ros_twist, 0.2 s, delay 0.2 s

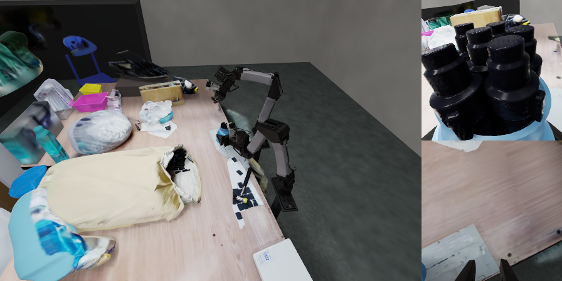R 316 -369 240, 47 -19 -86, -31 -95 5, 26. L 287 -169 109, 51 -85 -11, -86 -50 -14, 83. Camera 461 783 954, -7 -73 -68, -100 9 0

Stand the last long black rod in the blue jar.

right_twist: {linear: {x: 0.003, y: -0.002, z: 0.001}, angular: {x: 0.01, y: -0.01, z: -0.01}}
right_gripper: {position: 0.026}
left_twist: {linear: {x: -0.031, y: -0.046, z: -0.056}, angular: {x: 0.01, y: 0.01, z: 0.00}}
left_gripper: {position: 0.042}
